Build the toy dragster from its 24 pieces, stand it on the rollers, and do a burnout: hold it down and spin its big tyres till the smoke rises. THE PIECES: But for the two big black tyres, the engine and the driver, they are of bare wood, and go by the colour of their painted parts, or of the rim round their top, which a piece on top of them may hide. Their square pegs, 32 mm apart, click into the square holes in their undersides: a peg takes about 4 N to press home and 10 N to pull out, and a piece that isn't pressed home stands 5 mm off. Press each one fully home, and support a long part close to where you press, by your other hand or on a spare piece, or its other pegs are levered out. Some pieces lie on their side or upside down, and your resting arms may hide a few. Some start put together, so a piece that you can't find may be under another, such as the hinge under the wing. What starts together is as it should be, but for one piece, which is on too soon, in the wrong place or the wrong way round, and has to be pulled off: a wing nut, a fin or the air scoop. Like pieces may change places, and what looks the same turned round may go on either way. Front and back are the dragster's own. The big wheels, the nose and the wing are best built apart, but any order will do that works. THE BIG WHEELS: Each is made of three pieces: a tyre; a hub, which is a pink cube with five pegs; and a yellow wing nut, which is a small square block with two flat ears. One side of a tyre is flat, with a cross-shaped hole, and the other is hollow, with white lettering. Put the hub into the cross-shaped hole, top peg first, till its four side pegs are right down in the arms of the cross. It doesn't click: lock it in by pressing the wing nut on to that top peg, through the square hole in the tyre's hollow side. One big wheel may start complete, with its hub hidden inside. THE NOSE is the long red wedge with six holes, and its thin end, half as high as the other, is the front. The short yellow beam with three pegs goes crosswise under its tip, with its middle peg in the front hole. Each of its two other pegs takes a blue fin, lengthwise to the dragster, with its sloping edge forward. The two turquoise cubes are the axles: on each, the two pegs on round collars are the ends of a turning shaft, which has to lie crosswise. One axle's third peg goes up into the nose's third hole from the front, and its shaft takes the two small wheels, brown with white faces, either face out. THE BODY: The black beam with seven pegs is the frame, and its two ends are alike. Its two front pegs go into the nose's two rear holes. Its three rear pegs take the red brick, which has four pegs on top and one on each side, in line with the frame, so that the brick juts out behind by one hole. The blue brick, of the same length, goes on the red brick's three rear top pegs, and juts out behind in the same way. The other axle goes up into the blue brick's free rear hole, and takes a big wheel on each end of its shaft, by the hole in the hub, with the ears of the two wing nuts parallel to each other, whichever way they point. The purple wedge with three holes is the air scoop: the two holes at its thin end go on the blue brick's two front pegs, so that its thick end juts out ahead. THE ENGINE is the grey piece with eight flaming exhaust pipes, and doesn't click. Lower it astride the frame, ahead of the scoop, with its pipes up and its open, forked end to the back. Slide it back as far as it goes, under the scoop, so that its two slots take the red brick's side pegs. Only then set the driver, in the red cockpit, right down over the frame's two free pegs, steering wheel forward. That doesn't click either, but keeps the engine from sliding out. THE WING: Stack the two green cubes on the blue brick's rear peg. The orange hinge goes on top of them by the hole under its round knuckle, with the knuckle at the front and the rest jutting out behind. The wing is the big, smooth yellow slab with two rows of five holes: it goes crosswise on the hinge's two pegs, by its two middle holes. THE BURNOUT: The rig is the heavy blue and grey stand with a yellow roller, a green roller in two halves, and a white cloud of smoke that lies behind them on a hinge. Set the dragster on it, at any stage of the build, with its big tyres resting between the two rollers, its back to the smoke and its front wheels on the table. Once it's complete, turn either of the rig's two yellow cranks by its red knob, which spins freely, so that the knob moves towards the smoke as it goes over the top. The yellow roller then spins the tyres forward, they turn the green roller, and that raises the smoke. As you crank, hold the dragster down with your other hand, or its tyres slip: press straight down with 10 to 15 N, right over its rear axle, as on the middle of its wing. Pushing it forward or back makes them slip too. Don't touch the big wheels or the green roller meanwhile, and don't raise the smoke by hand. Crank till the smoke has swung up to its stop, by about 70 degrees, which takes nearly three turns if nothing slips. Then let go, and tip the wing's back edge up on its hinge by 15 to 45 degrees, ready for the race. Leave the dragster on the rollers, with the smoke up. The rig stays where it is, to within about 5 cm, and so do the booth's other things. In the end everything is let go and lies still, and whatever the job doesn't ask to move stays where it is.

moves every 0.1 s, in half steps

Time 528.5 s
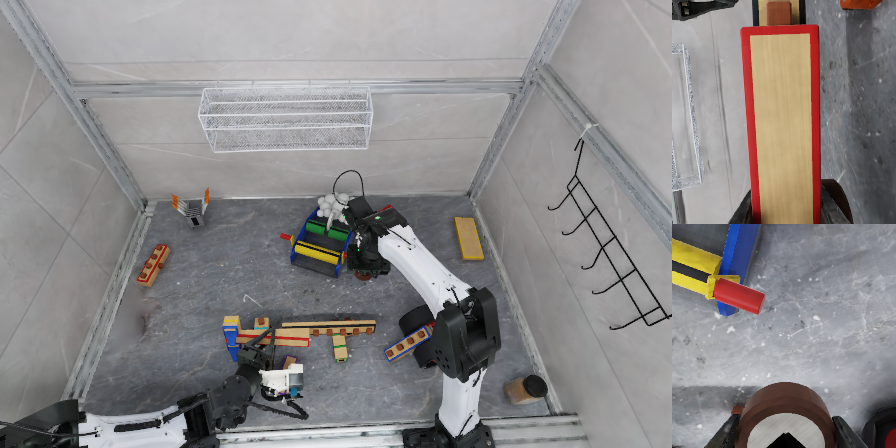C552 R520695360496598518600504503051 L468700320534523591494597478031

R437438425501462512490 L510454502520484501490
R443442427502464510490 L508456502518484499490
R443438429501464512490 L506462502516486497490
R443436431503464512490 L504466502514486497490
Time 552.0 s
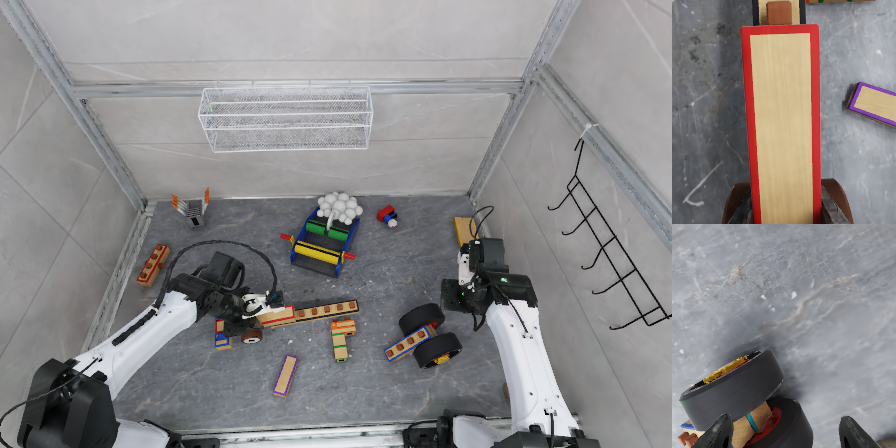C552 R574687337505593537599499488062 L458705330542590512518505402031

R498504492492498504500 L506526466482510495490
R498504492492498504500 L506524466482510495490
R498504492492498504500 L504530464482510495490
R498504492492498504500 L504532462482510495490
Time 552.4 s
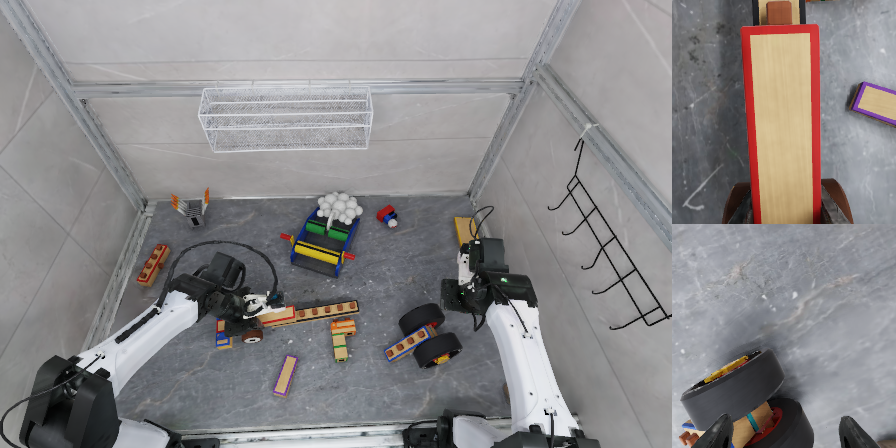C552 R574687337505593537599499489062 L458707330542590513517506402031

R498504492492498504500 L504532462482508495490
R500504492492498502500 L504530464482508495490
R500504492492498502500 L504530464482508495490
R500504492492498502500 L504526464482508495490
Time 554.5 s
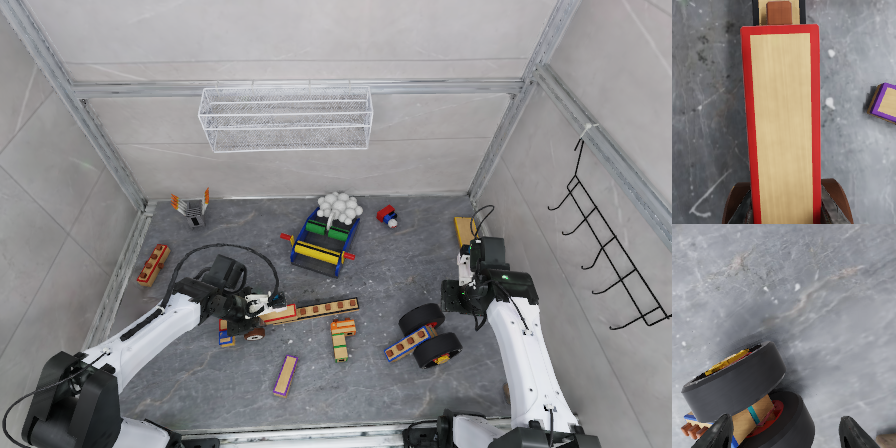C552 R574687336503594534599500489062 L459709333542589517518510402031

L499508470486504499490
L500516450476510497490
L501520440472512497490
L501518442472510497490
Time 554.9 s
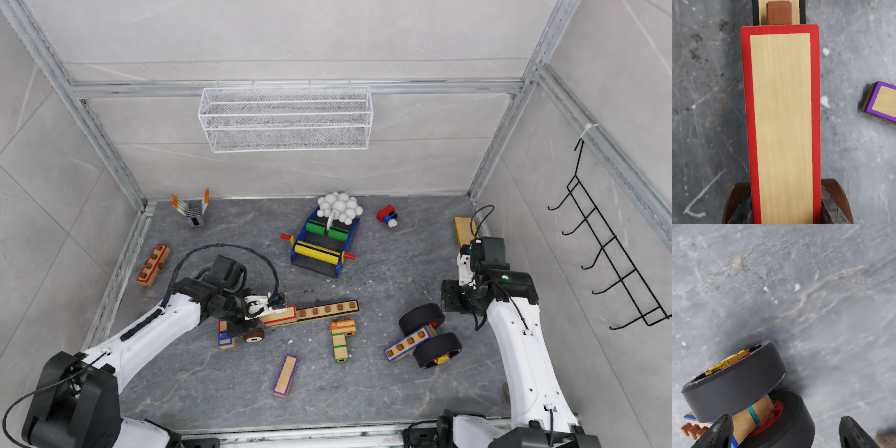C552 R574687336503594534599500489062 L459709332542589515517508402031

L502516450476510497490
L502516456480508497490
L502514460480508497490
L502514460482508497490
L502514460482508497490
L502514460482508495490
L502514460482508495490
L502514460482508497490
L502514462482508497490
L502514462482508497490
L502514462482508497490
L502514462482508497490
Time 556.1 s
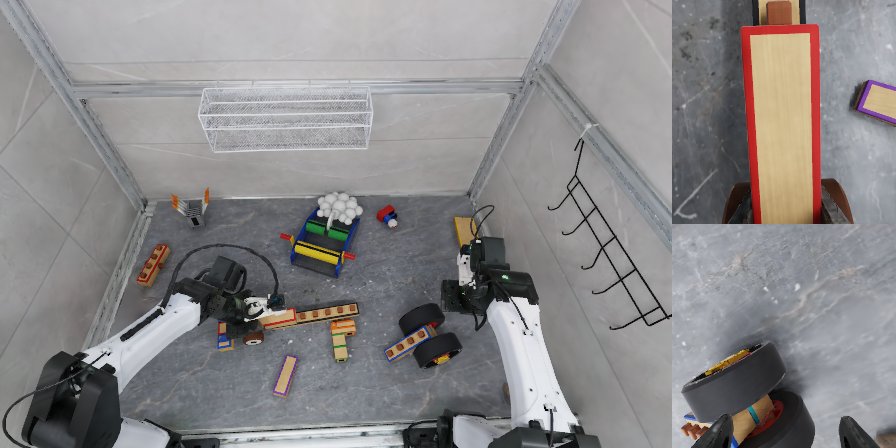C552 R574687336503594534599500489062 L459710330543590512517506402031

L502514462482508497490
L502514466484508497490
L499512472486506497490
L499508482490502500490
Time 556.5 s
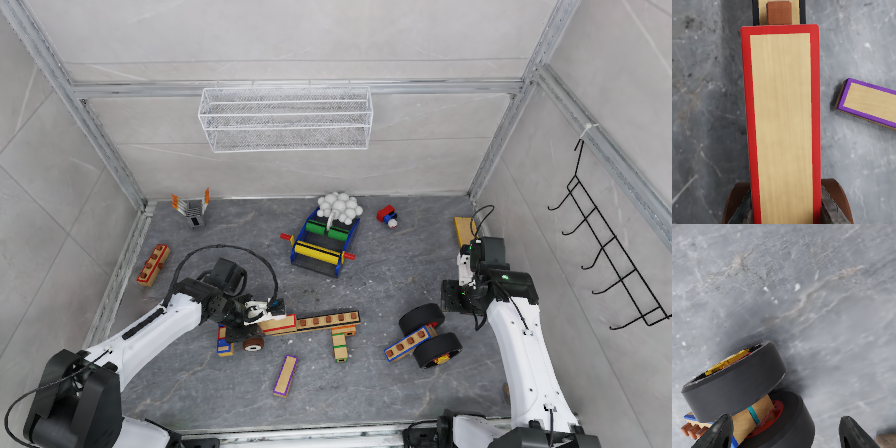C552 R574687336503594534599500489062 L459711327544590506514500401031

L499504488
L498504492
L498504492
L498504494
L498504494
L498504494
L498504494
L498504494
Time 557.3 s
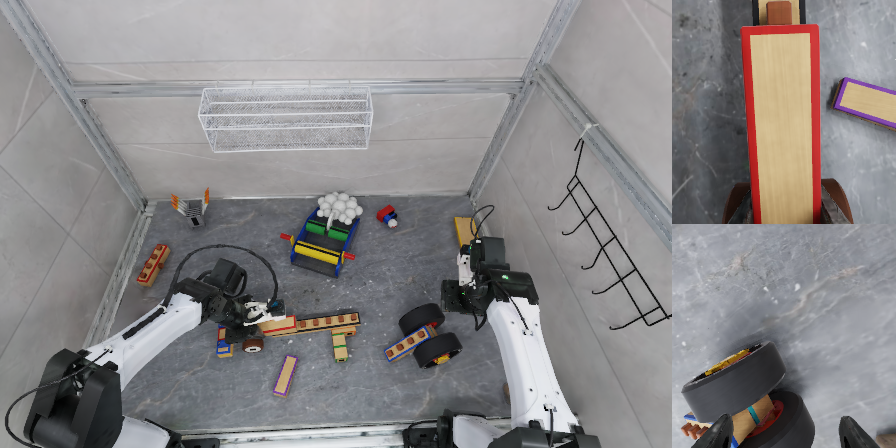C552 R574687336503594534599500489062 L459711326544590505513499401031

L498502494
L498502496
hold
hold
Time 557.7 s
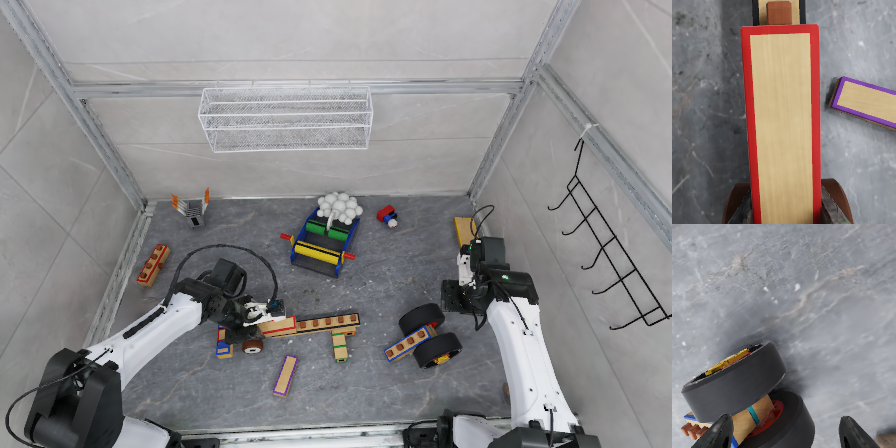C552 R574687336503594534599500489062 L459711326544590504514498401031

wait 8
L502508498
L504516496
L504516498
L506516502
L510512506506500498490
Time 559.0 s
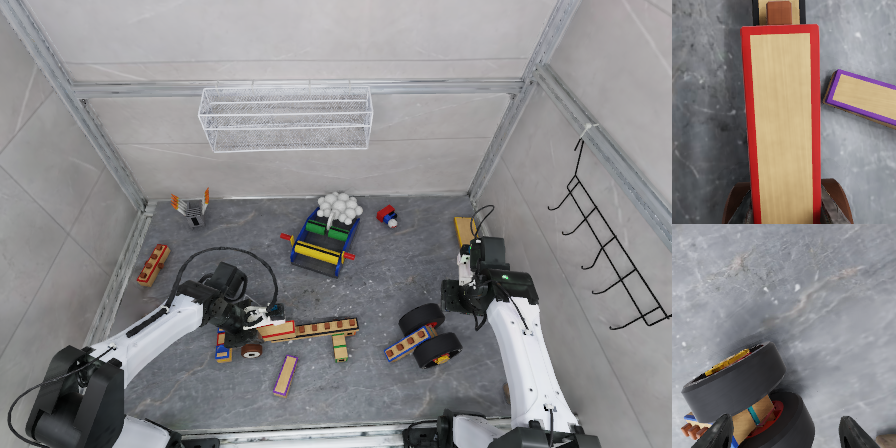C552 R574687336503594534599500489062 L458714324543590502514496401031

L510510506506500498490
L510510508
L510510508
L510512508
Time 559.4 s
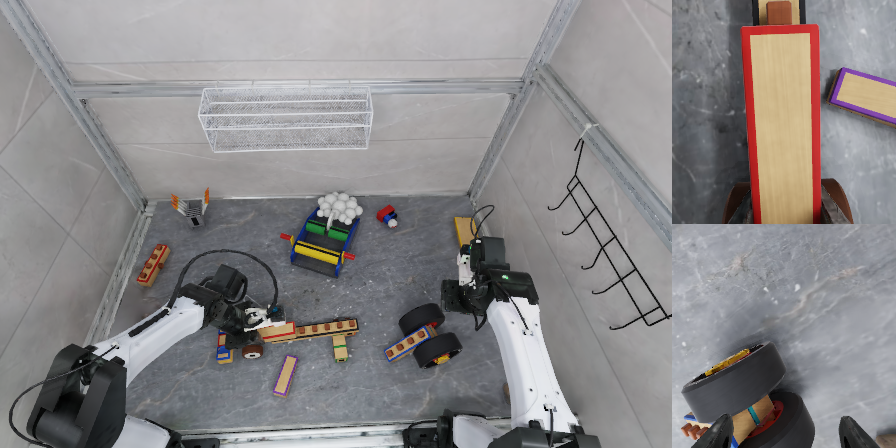C552 R574687336503594534599500489062 L458716324544590503514496401031

L510510506
L510506506
L508504508
L508504506
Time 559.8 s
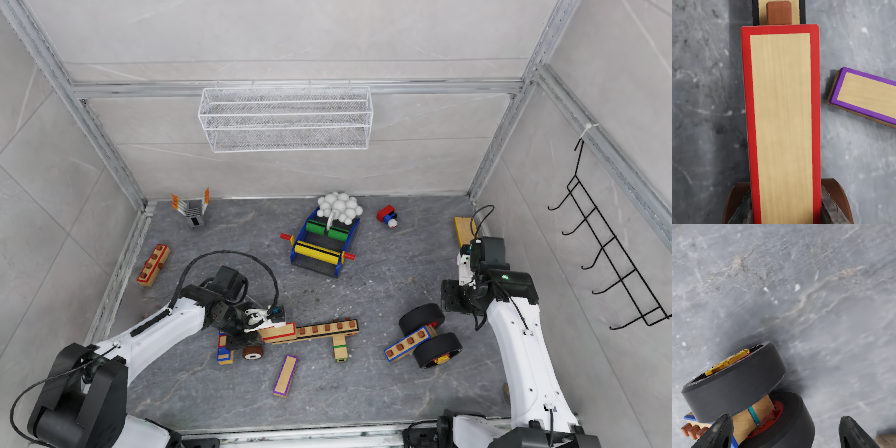C552 R574687336503594534599500489062 L458717324544590502514496401031

L508504506
L508504506
L508504506
L508504506
L508504506
L506504506
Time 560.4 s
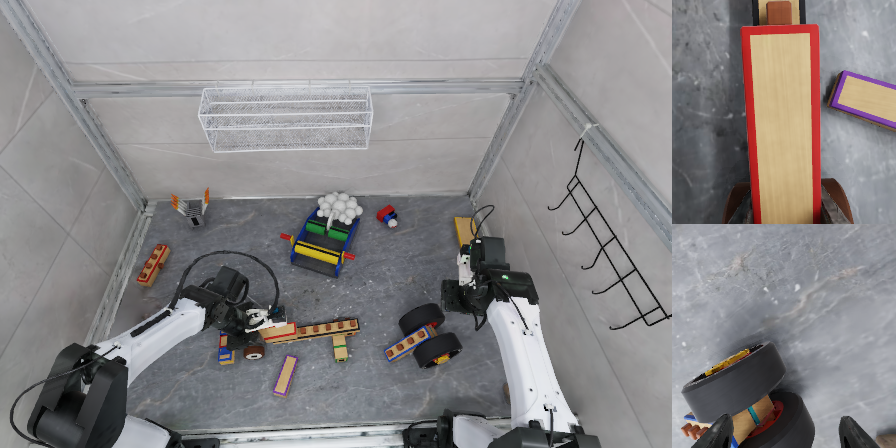C552 R574687336503594534599500489062 L459717324544590503514496401031

L504502506
L502504506
L502502506
L502504506
L502504506
L502504506
L502502506
L502504506
L502502506
L502504506
L502504506504502500514
L500502506504502500507
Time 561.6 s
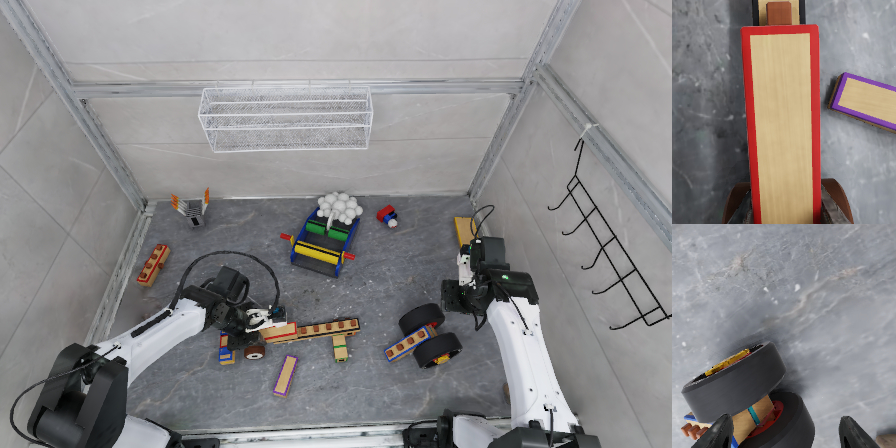C552 R574687336503594534599500489062 L460717324545589504514497401036

L500504506504502500505
L494502504
L492504498
L492504496
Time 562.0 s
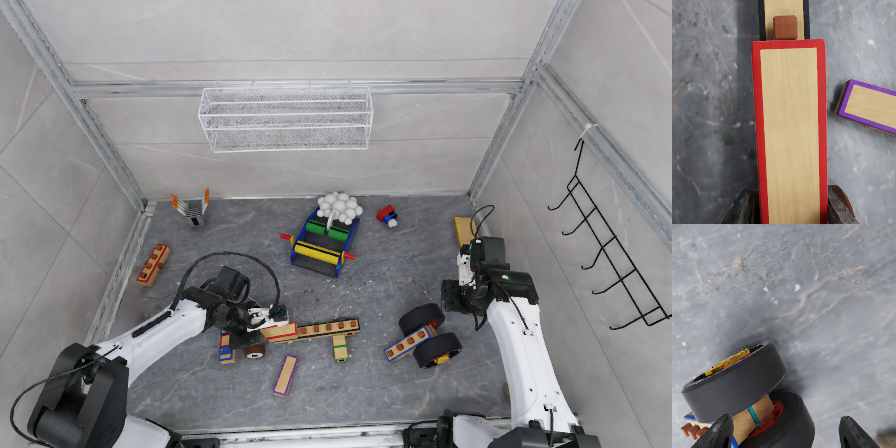C552 R574687336503594534599500489062 L460717325546589506514499401038

L492504496
L492504496
L492504496
L485486487492498510500
L479468479487496513500
L475440483489496514500
L472420491496496510500
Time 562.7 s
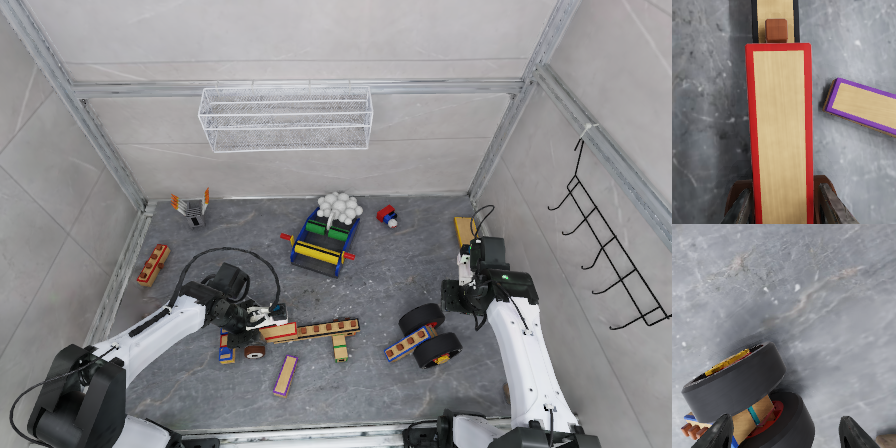C552 R574687336503594534599500489062 L460713324544590502514495401038

L444408503497486514500
L417408512497478520500
L407432516495472522500
L411456510491472522500
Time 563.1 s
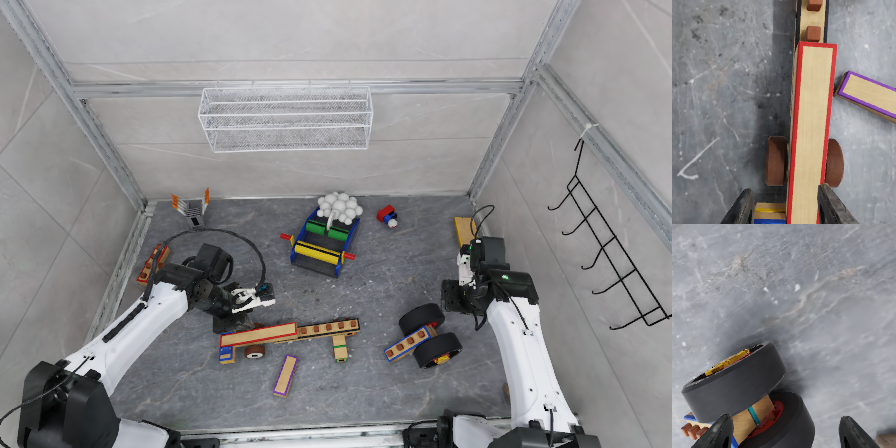C552 R574687336503594534599500489062 L452700329541591507525497403038

L418476500487474521500
L422476504487472519500
L415482516489468520505
L407492524489464520505
